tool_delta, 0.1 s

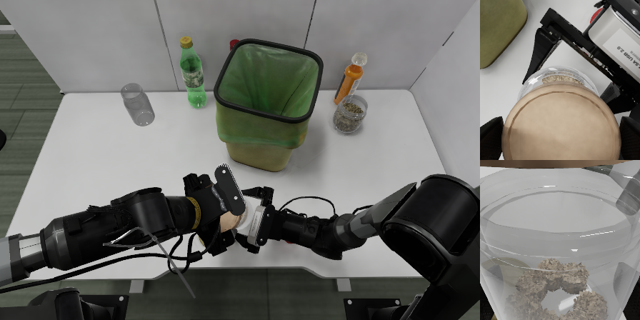R -20 622 225, -88 31 37, 27 -32 91, 83. L -40 525 191, 36 86 35, 39 20 -90, 83. Camera 722, -1 86 50, 100 1 0

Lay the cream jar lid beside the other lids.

R500500500500500500459 L506501487501503500459
